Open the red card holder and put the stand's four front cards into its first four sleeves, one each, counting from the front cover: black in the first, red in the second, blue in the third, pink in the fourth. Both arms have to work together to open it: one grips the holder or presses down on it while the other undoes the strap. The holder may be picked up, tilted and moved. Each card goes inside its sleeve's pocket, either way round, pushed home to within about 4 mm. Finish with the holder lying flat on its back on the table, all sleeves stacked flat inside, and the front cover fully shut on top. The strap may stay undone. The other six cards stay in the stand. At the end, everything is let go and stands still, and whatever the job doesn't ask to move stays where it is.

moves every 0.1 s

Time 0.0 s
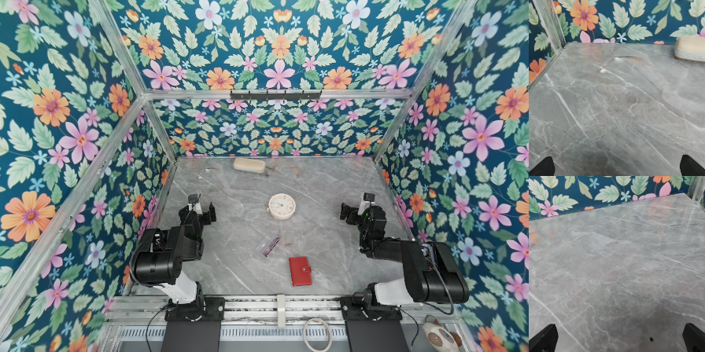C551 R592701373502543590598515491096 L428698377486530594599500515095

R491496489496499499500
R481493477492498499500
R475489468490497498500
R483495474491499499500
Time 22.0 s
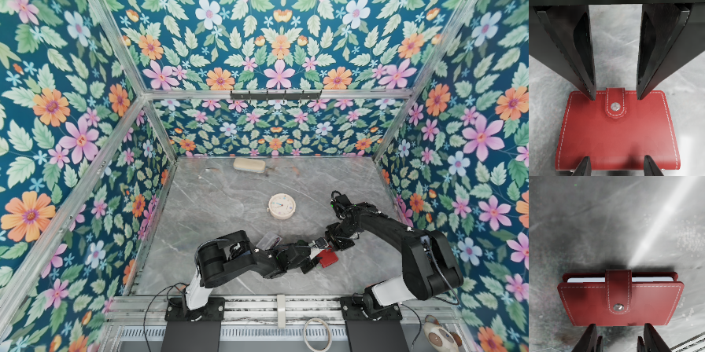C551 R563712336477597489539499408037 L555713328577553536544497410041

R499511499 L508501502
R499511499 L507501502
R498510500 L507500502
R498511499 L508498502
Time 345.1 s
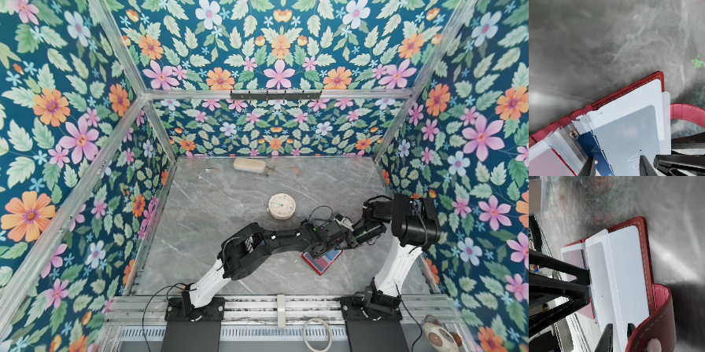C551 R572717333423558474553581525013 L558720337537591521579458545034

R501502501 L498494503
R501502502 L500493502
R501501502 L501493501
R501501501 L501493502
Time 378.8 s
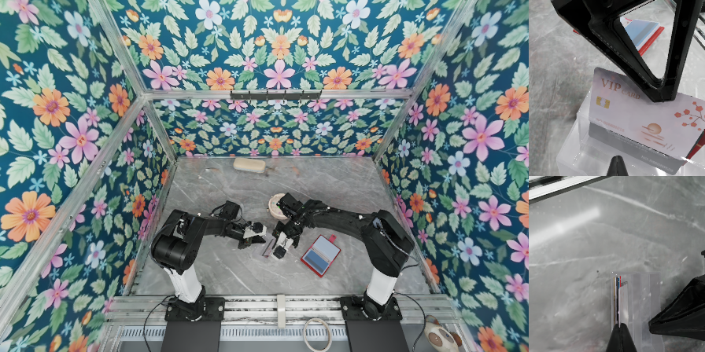C551 R511706327447580472421466551001 L501709337588547488488496401000

R499502502 L497504500
R500501502 L497504500
L497504500
L497504500
L497504500
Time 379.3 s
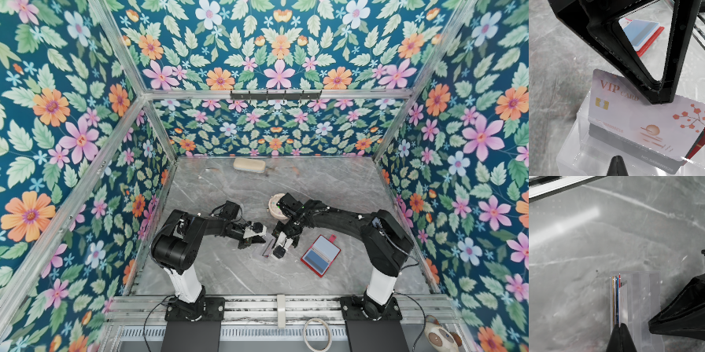C551 R511706327447580472422466552001 L501709337588547488488496401000

L498504499
L498504500
L498504500
R500499500502500502500 L497504500
R499498500503500503500 L497504500
R500497500503500505500 L498504500
R500493500504500506500 L498504499
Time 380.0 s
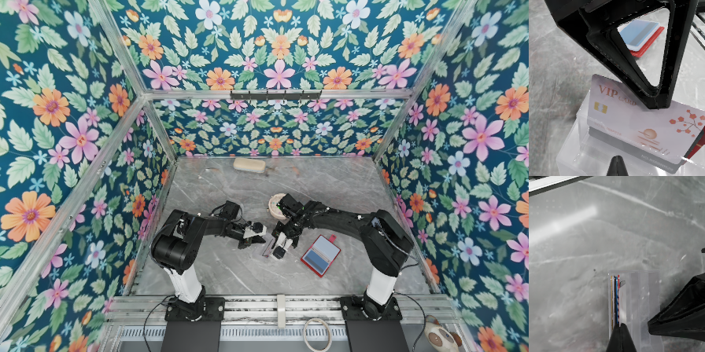C551 R510707328445579474422464551001 L501709337588547488488496401000

R502488498504500507500 L498504500
R502484497505499507500 L497504500
R504478495505499508500 L498497500
R505474495504499508500 L499490499
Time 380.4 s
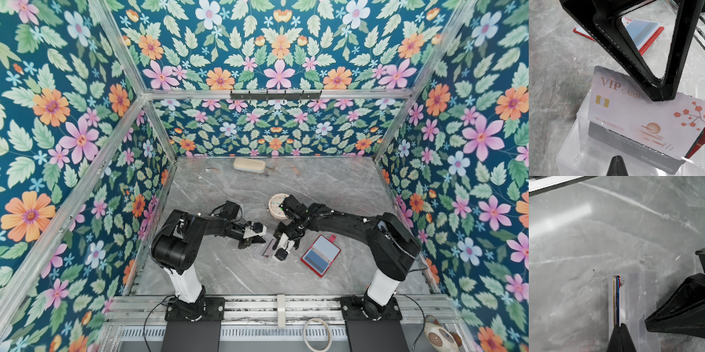C551 R511705327442578477424459550001 L501709337588547488488496401000

R506469494504499508500 L499485500
R505465494503499507500 L498480501
R504462495503499507500 L499476502
R503460495502498506500 L501471503
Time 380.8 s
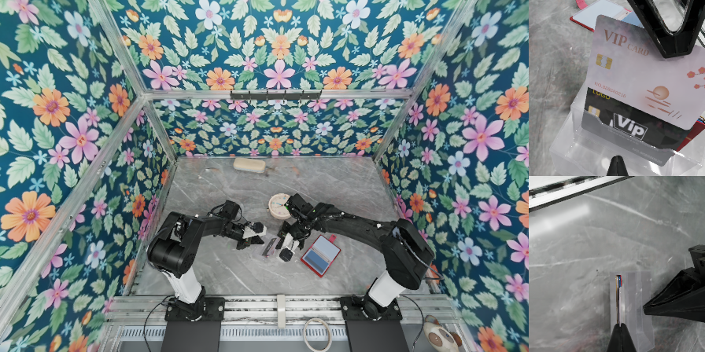C551 R514699325441578478425458550001 L499710335584553487491491401000

R500466498502498506500 L500469505503500496500
R496472500502498507500 L501467506504501494500
R495478501503498507500 L502465508505502491500
R493479502504498508500 L502463510507502490500
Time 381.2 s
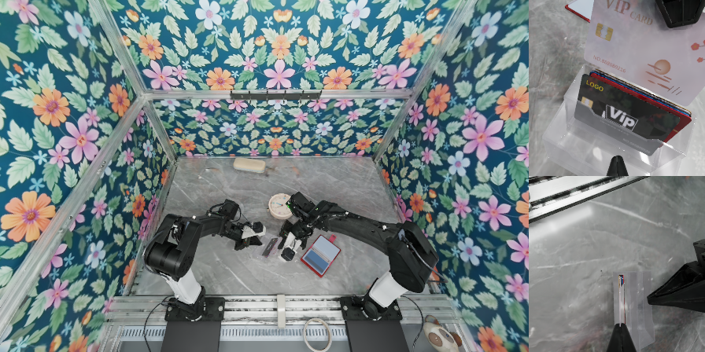C551 R516697324443578477424460551001 L497709334581556486492486401000

R492479502504498508500 L501462511508502489500
R492479503504498508500 L502462510508503489500
R492481503504498508500 L504464510508503489500
R493485502503498507500 L507466509508503488500
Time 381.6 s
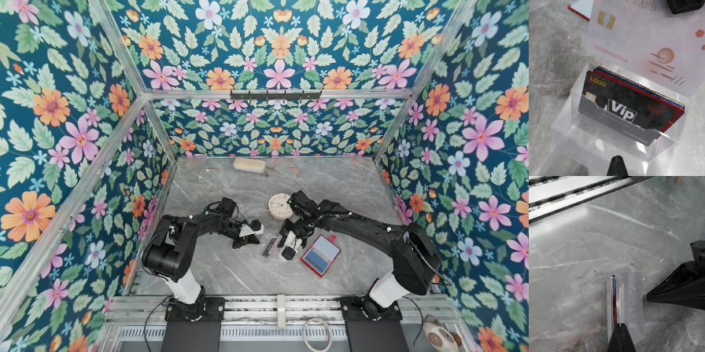C551 R515693324440577478426456550001 L495707335581557485492486401000

R495492501502498505500 L508468508508502488500
R496496501501498503500 L509468509509502488500
R498499501 L509469510509502488500
L509469510509502488500
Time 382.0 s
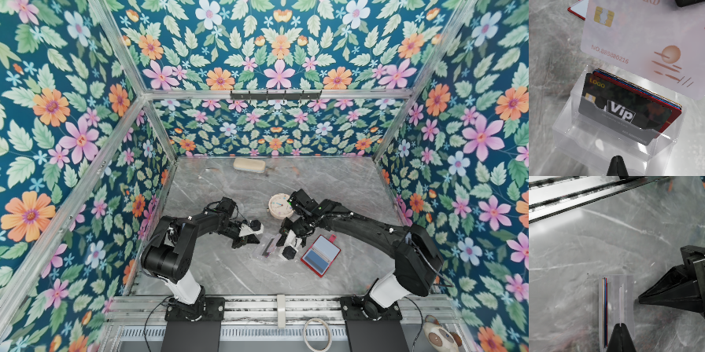C551 R514691325437575478426452548000 L495705335581557486492488401000

L508472509507502488500
L508477506505502489500
R500502500 L507484502502502491500
R500502500 L506490499500502493500
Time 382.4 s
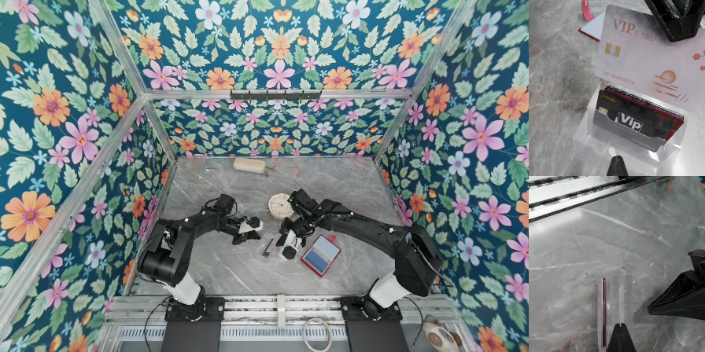C551 R514691325437575478427452548000 L496700337585552489490494401000

R500502500 L504493499500501496500
L503496499
L501498500
hold
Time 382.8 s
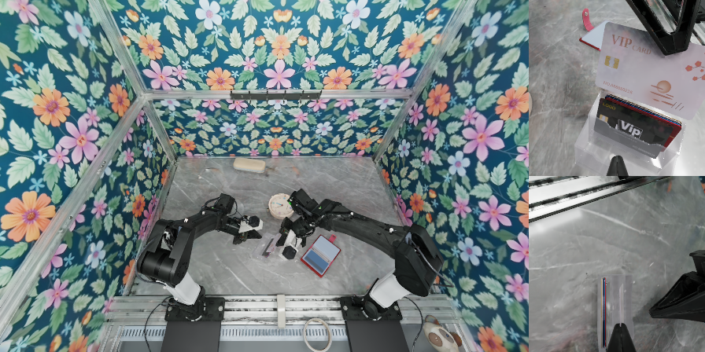C551 R514691325437575478427452548000 L497699337586549488489495401000

hold
hold
R504503502503501505500
R507504503507501511500
R511505503510501516500 L498496502500503502517
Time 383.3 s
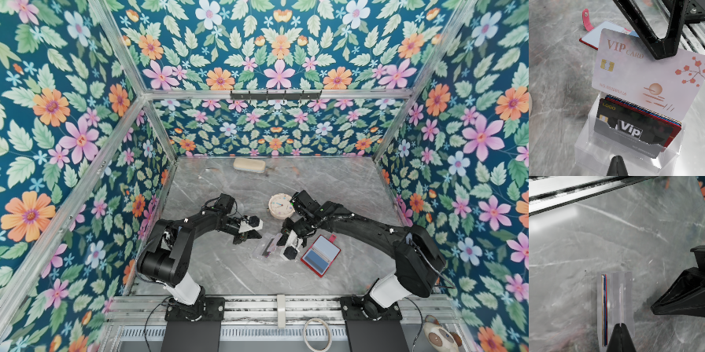C551 R515694325434573481429448548000 L497698337586549488489495401002

R511500502513500519500 L497491504500507503517
R507494505516499522500 L496488505501510504530
R505493506516499523500 L493493501498511506517
R505493506517498523500 L493501495495512507526
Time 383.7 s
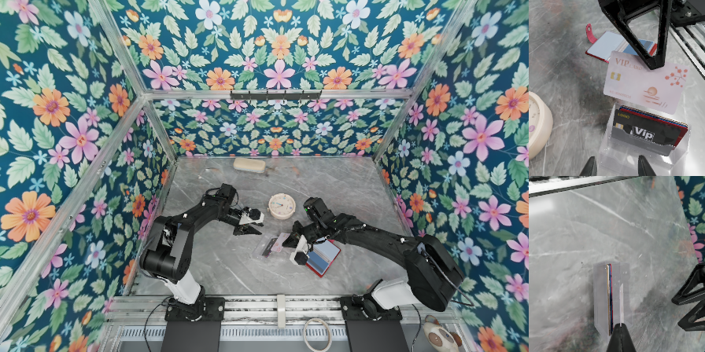C551 R520697326422562489440432543000 L498691341585550484481502402036

R505493506517498524500 L495504493495512509518
R505492506518498524500 L501508493496513510521
R505490506518498524500 L506510492496514510512
R505488505519498525500 L513514492496514511518
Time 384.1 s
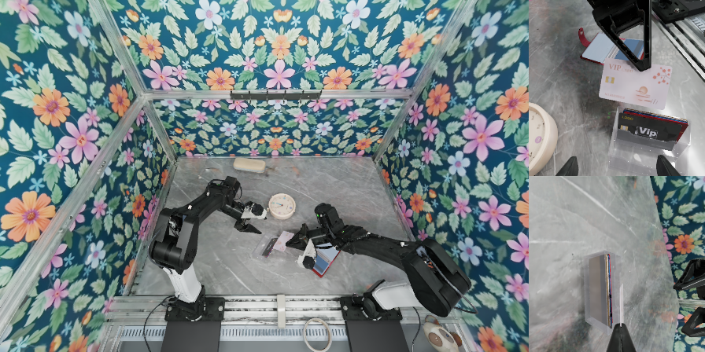C551 R523699328412547496455417534000 L500688343581553476470503405063

R506487505519498525500 L518517492496514511513
R506487504518499524500 L518518493496513511518
R505488504516499521500 L515518495497511511512
R503487503515499518500 L510518495497509510507
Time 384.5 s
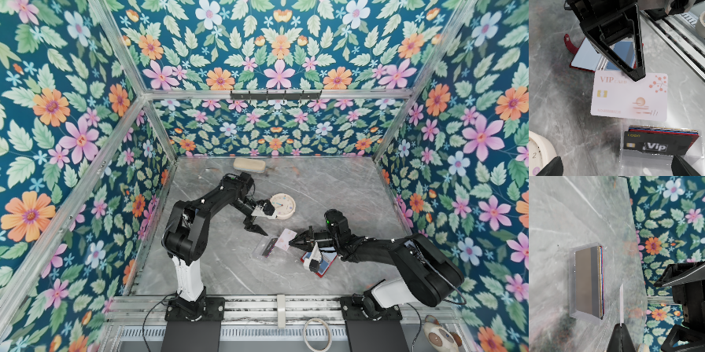C551 R525701330404529501472407523000 L508688343575557467458503409083

R501485502512499514500 L503518494496506509500
R502486501511499512500 L501518494496506509512
R503489500509500510500 L501518495496505508512
R505494500507500509500 L503517495496506508507
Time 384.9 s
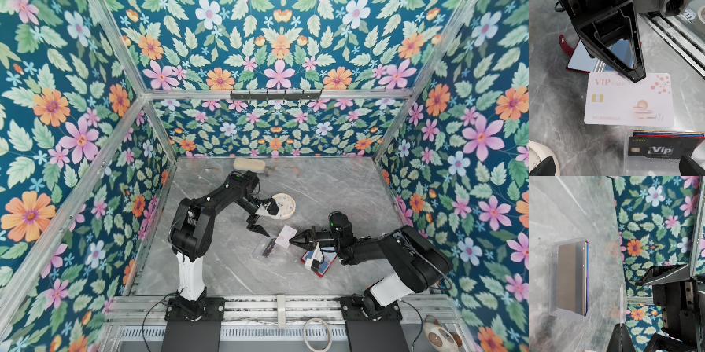C551 R525699331402519502482403514000 L511689344572559463454502411094

R505496499506501508500 L504517494496506508500
R505495499506501508500 L503517495497506508500
R505494498506501508500 L503517495497506508500
R505493498505501507500 L500517494496504508500
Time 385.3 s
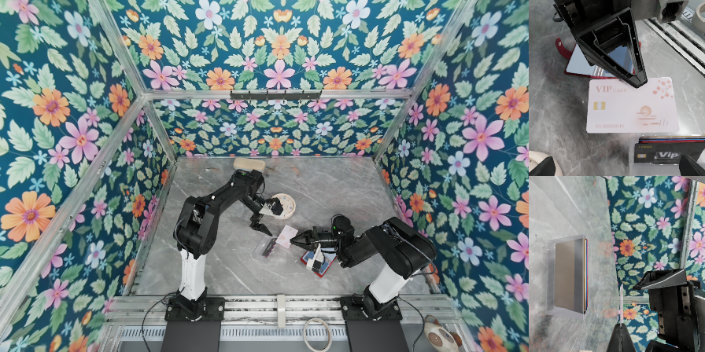C551 R525700332401512502488401511000 L514689344569560461450502414094

R504493498504501505500 L497517494496503508500
R503493498503501504500 L495517493496502507500
R502495498502502502500 L494517494496502507500
R503498498 L495516494496502507500
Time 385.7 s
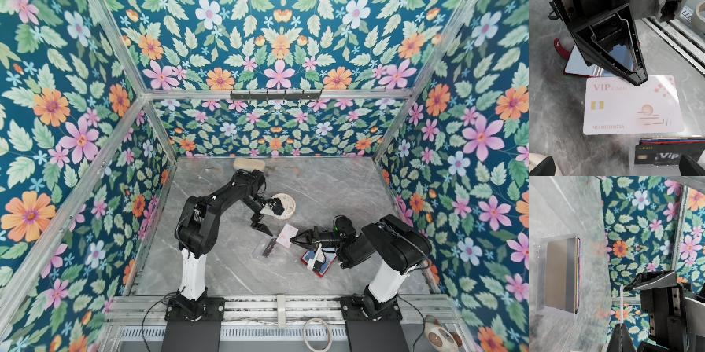C551 R526698332400509502491401508000 L514690344568561460449501414094

R503499498 L495516494496502507500
R502499499 L496514495497502506500
R501498501 L497509496498501504500
R501498502 L498503498
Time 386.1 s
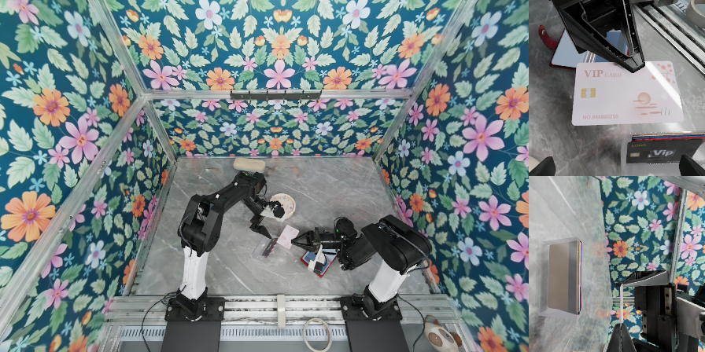C551 R526698331400509503492401508000 L513694343564563457448496415094

R500499502
R500499502
hold
hold
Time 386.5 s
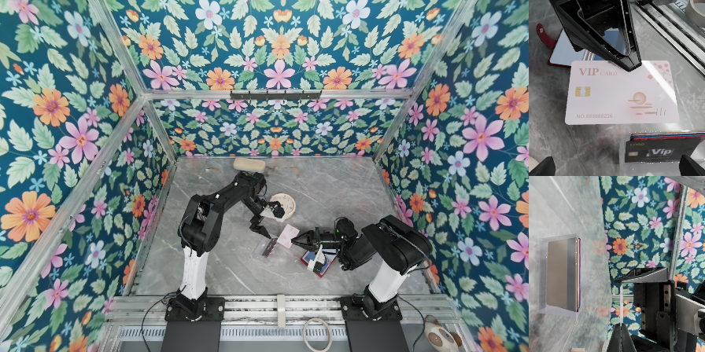C551 R526698331400509504492401508000 L513694343564564457448495415094

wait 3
L503498497501499500500
L506497494502498500500
L509496491503498500500
L509493490504497501500
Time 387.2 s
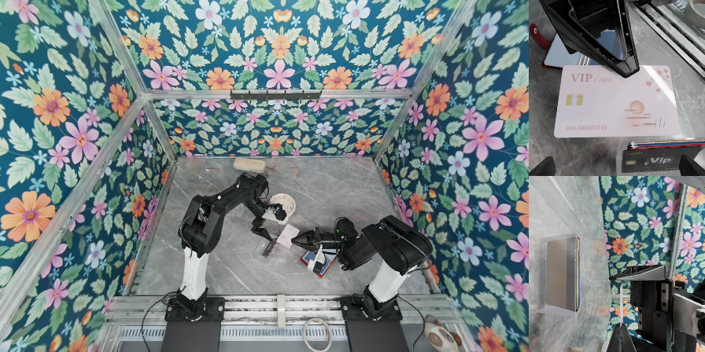C551 R526698331400509504492401508000 L515695340563564456447494415094

L510489494505497500500
L509489497505497499500
L508492498504497499500
L507495497502497499500
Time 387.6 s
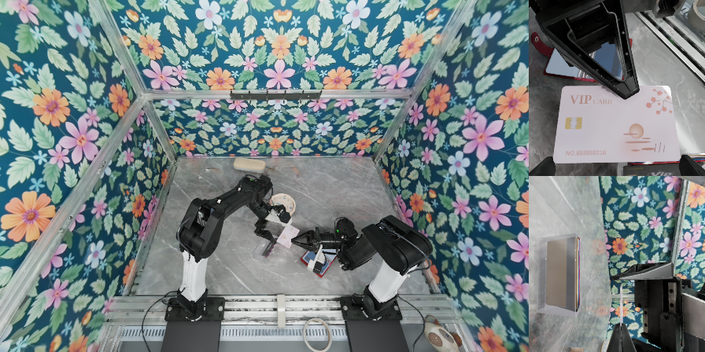C551 R526698331400509504492401508000 L518694338563565458448496415094

L506495497502498499500
L505493498503498499500
L505492498503498499500
L504492498503498499500
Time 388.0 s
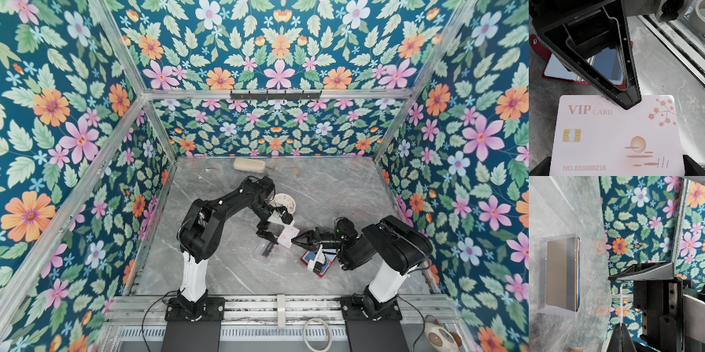C551 R526698331400509504492401508000 L520694337563565458448495414094

L503492499503498499500
L501493500503498499500
L500493501503498499500
L499493500503499499500
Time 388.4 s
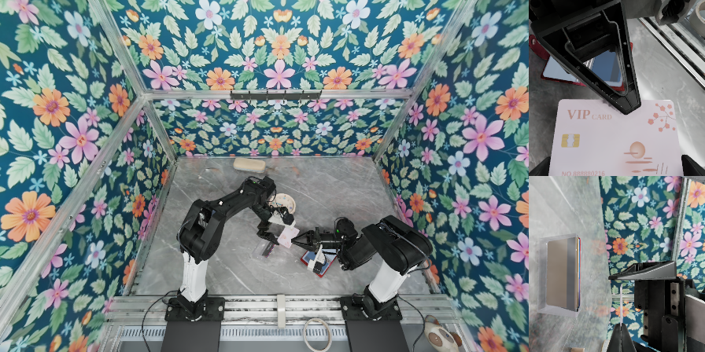C551 R526698331400509504492401508000 L520694337563566459449495414094

L499493500503499499500
L500493500
L500496501
hold
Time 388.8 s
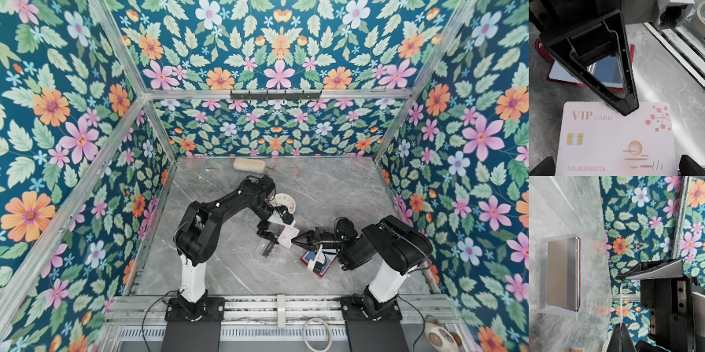C551 R526698331400509504492401508000 L520692337564566461450498414094

hold
hold
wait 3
L500501500499500500485
L500501500499500500485
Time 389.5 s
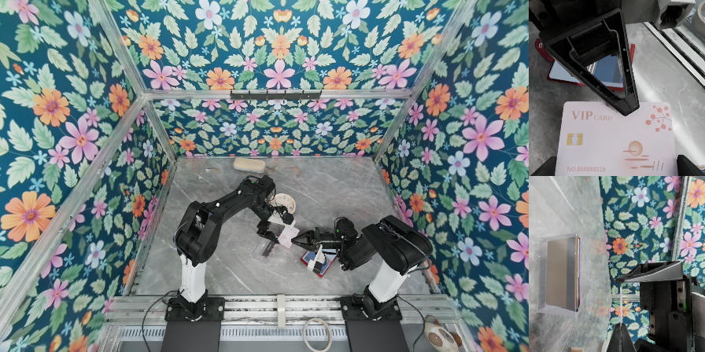C551 R526698331400509504492401508000 L520692337564566461450498414087

L500501500499500500491
L500501500499500500495
L500501499499500500495
L500501500499500500495
L500501500499500500480
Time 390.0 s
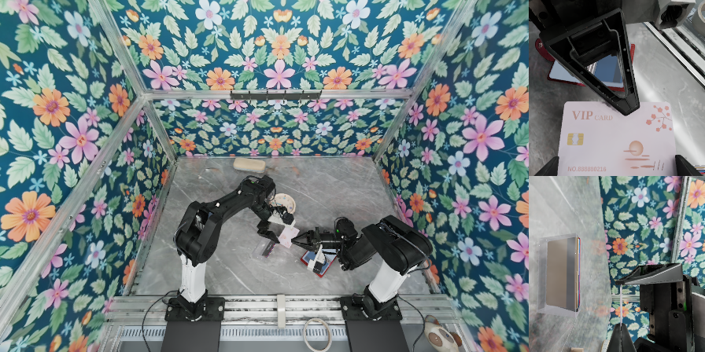C551 R526698331400509504492401508000 L520692337564566461450498414085

hold
hold
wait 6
R500500500500500500516
R500500500500500500516
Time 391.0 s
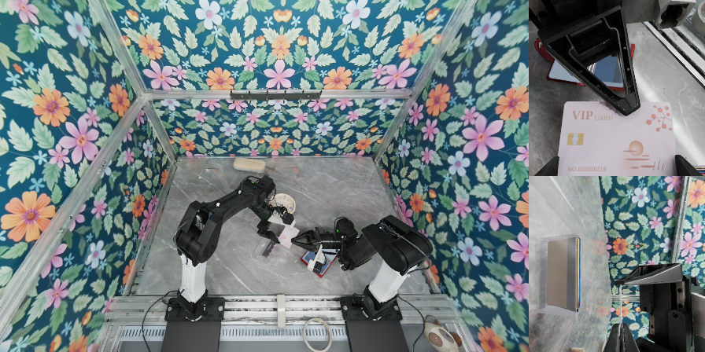C551 R526698331400509504492401508009 L520692337564566461450497414085

R500499500500499500512
hold
L501498500
L501497500
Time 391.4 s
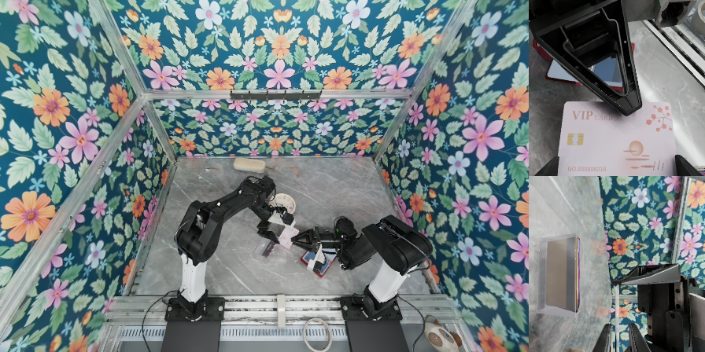C551 R526698331400509504491401508015 L520693337564566460450497414085

R506500496497501499500 L501497500
R512499493495502498500 L501498500
R516500490492503497500 L501498500
R518503488489503496500 L500498500
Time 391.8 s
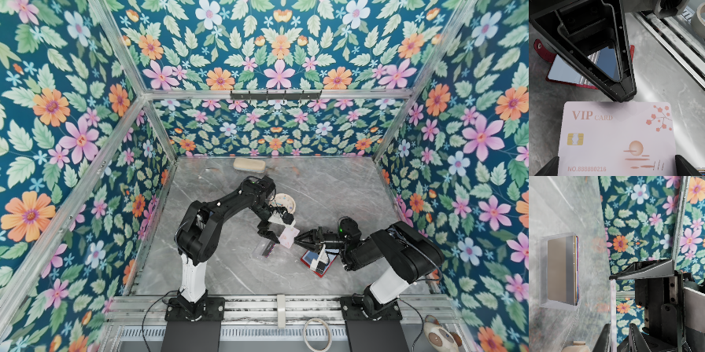C551 R529696331401510506491401510015 L520692337564565460450497414085

R519506493483504495500
R521510498477506492500
R522515501471507491500
R522518503467507490500
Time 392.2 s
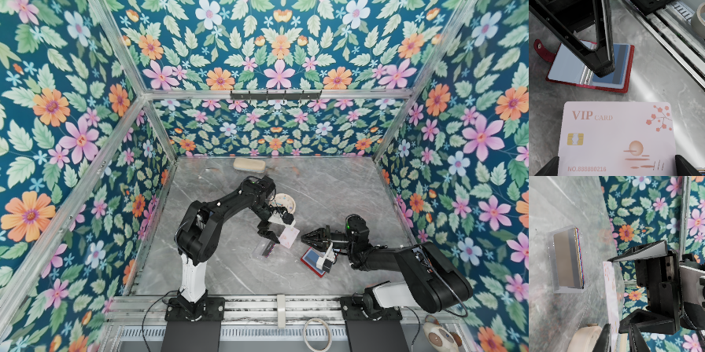C551 R536694331402516513488404525015 L520692337564565460450497414084

R521519505466507490500
R521519504465507489500
R521518501465506490500
R521517499464506490500
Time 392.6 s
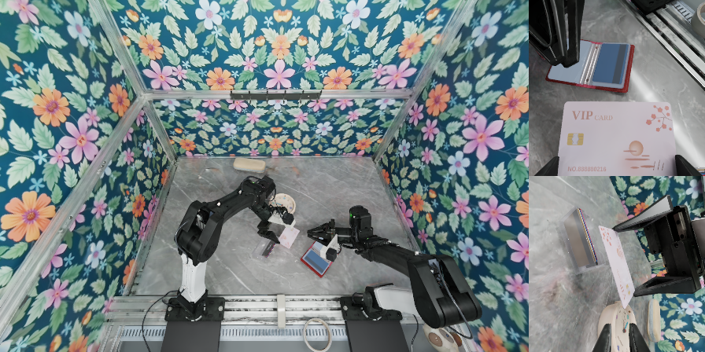C551 R543695336406528516483415550015 L520692337564565460450497414084

R522517498464507490500
R522518497464507491500
R522519497464508490500
R522519497465508490500
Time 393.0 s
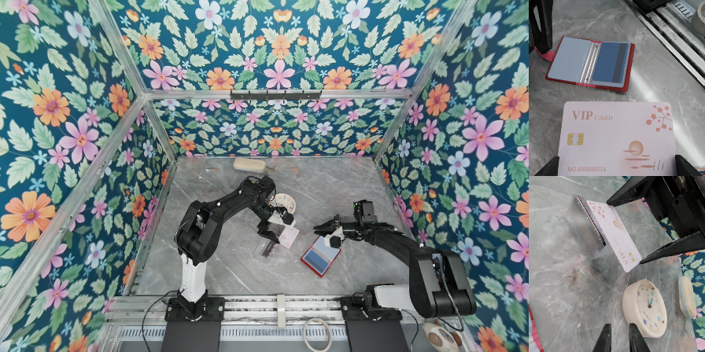C551 R550696339410540515483434573015 L520693337564566460450497414084

R522517497466508490495
R523516497466508490495
R522517495465508490500 L506500497500493502490
R521517493465508490500 L512501494500486504490
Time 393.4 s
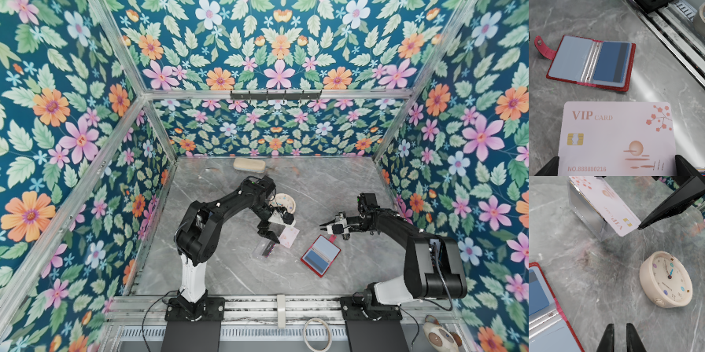C551 R557697343415551512486457589011 L520693336564567462452496412084

R520518491465508490500 L517503490499480506490
R520518489465508490500 L520505492499476507490
R519517488464509490500 L521507497499473507490
R517517486464510490500 L521509501498472507490
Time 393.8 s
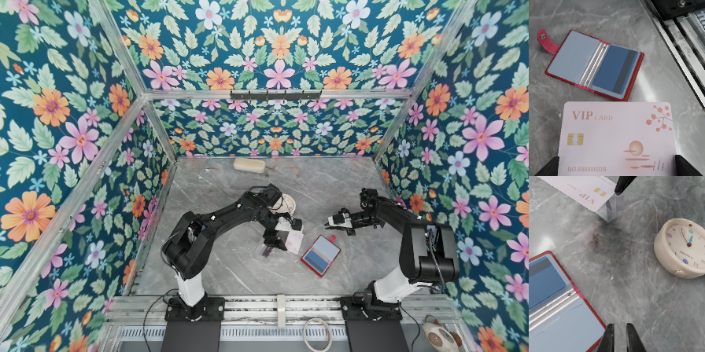C551 R563700344421561505491481598011 L526693331565572474470492405084

R516517485464510490500 L521509502499471507490
R515517484463510490500 L522508503499471507490
R515517483463510490500 L521507502500470507490
R515517482463511490500 L521506503500470507490
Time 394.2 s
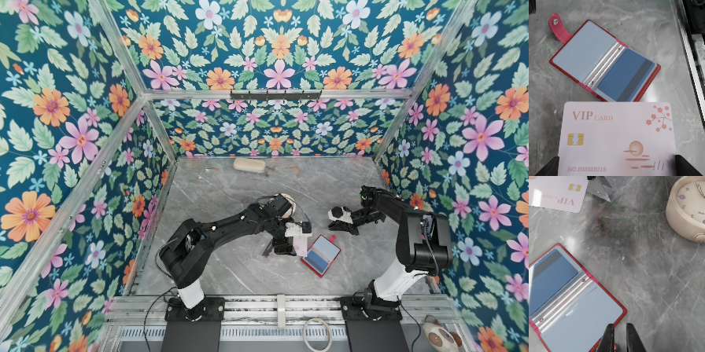C551 R567703345427568495500507600011 L532696329562577488495489401084

R514517480463511490500 L519506503501470506490
R514517480463511490500 L519506504501469506490
R514517479463511490495 L517507504501469506490
R514516479463511491495 L517507504501469506490
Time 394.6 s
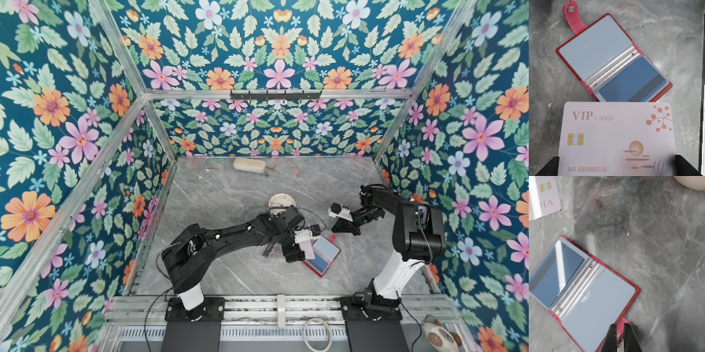C551 R571707344432571484513533594005 L537698326556583502520489403084

R514515478463510491500 L518507505502469506490
R513514478463510491500 L519507507502470506490
R513513477463510490500 L522512506502471506490
R513512476463510490500 L520519504501473507490
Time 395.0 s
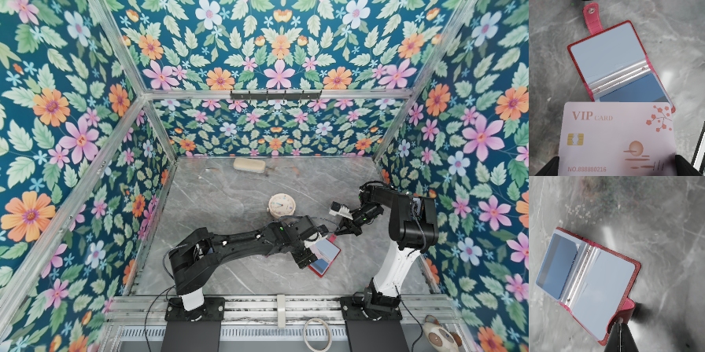C551 R574711344436572473526554580003 L543699325548586515544492410084

R511512476463510491496 L518525501500474507490
R510512475462510491500 L517527500500476507490
R504513473466508492500 L516526501501477506490
R500513472470506494500 L515525502501479505490
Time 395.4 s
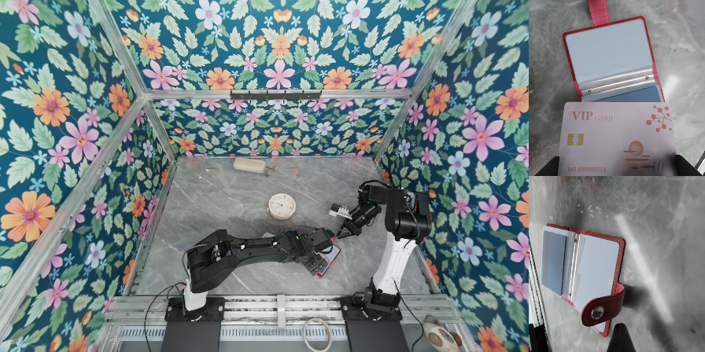C551 R577716343438569462538568562000 L548705323539589522561494421084

R497509473476504496500 L511521503502482504490
R496506475480503497500 L508519504502485504490
R496503477483502498500 L507518504502487504490
R496503477485501499500 L508517504502489504490
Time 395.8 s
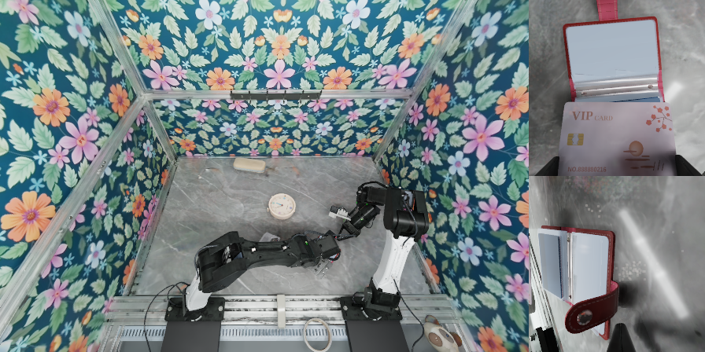C551 R577718342438568460543572554000 L551709322533591527570495429084

R496504477485500500500 L507518503502490504490
R495505477486499500500 L506518502502491504490
R495504478487499500500 L504516502502492503490
R495504479487499500500 L502513503502494503490
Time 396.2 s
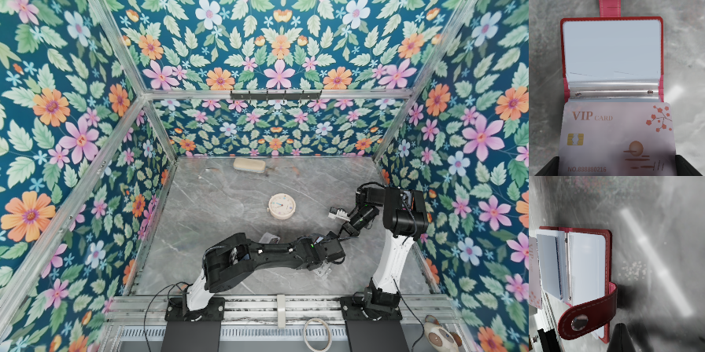C551 R576719342438567458544573552000 L552711322529591528575496434084

R496504479488499500500 L501511505503496502490
R496504479488499501500 L501510505503497502490
R495505478488498501500 L502511505503498502490
R495504478488498501500 L502511505503498502490
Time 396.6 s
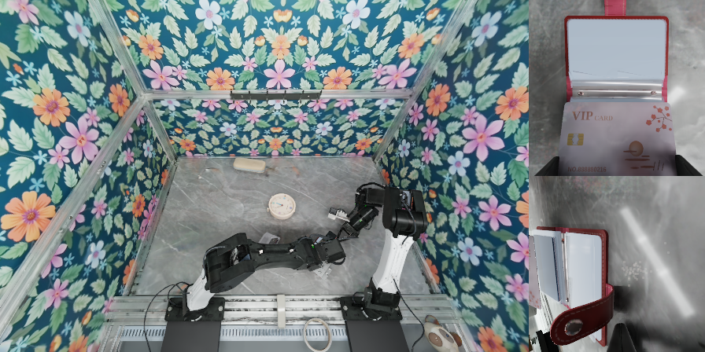C551 R576720342439567458545573551000 L552712322528591529576498435084

R495503479488498501500 L502510504
R496501479489498501500 L502505503
R496501479489498501500 L504500502
R496501479489498501500 L504497502
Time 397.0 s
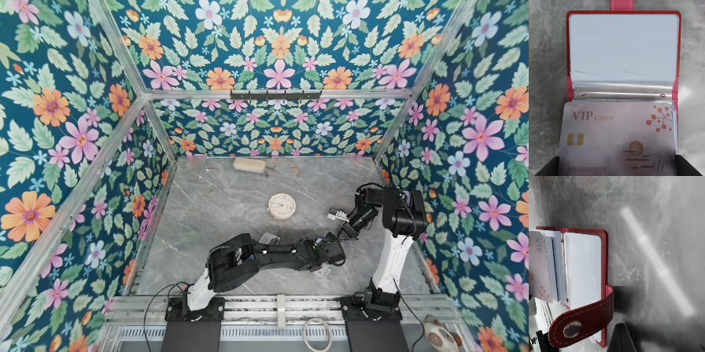C551 R576720341438567458545574551000 L552714323526591531577500436084

R496501479489499501500 L503498501
R497501481490499501500
R499501487493499500500
R500501492495499499500
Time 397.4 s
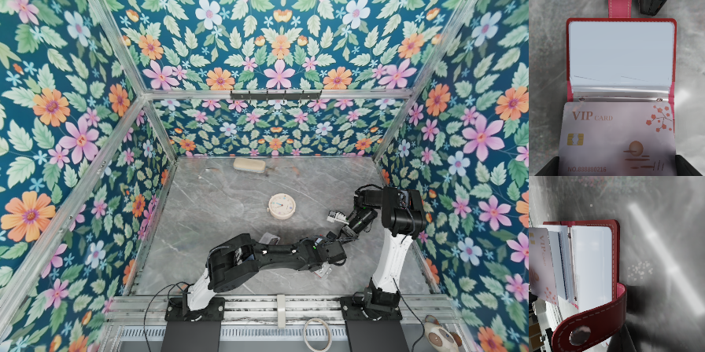C551 R575720338438563454543577546000 L553713323527591532577500436084

R500501493496499499500
R500501495497499499500
R501501497
hold
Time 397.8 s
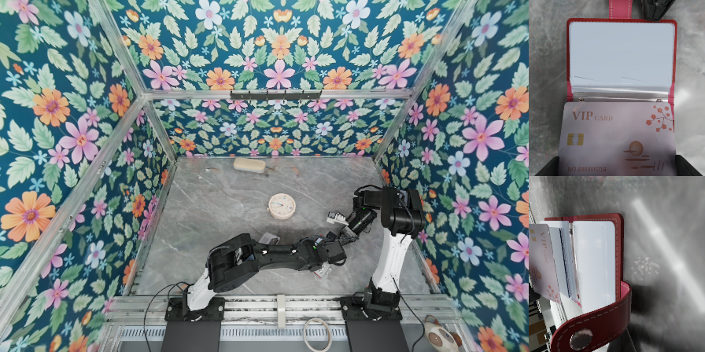C551 R575720337438562451543578544000 L553713323527591532577500436084

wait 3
L501504500499501501490
L503506501498501502490
L505508502497501502490
L505508502497501502490
